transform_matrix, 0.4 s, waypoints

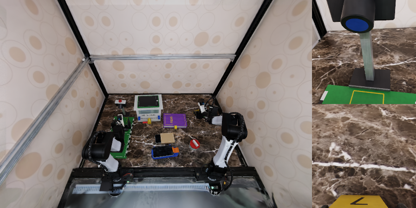R 494 -327 39, 78 29 -55, 35 -94 1, 62. L 363 325 103, 97 15 -21, 13 -99 -10, 95. Camera -130 60 887, 64 -1 -76, -1 -100 0
right matrix: 0.517 0.348 0.782 0.494 0.199 -0.937 0.286 -0.327 0.832 0.007 -0.554 0.039; gripper: 0.062
left matrix: 0.226 0.128 0.966 0.363 -0.070 -0.987 0.147 0.325 0.972 -0.101 -0.214 0.103; gripper: 0.095

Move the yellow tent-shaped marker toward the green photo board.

right matrix: 0.528 0.325 0.785 0.496 0.184 -0.946 0.268 -0.323 0.829 0.002 -0.559 0.035
